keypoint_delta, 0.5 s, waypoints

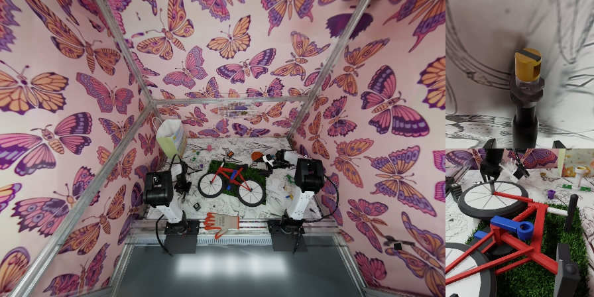R 220 735 443, -97 23 -1, -1 0 100, 93. L -281 865 314, -4 95 -30, 100 1 -9, 39. Camera 883, -1 77 64, 100 2 0

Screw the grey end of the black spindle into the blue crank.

R500500500 L499503499495499497504500496
